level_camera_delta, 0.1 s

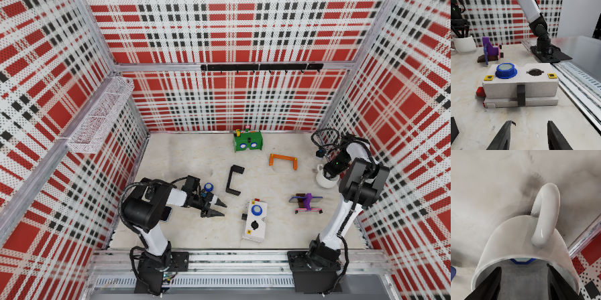R 535 815 497, 1 100 0, 86 0 51, 45. L -11 796 306, 95 14 -27, -27 1 -96, 40. Camera 885, 0 77 63, 100 0 0

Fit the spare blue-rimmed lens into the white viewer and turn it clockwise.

R500501501499500500499 L500500500500500500501
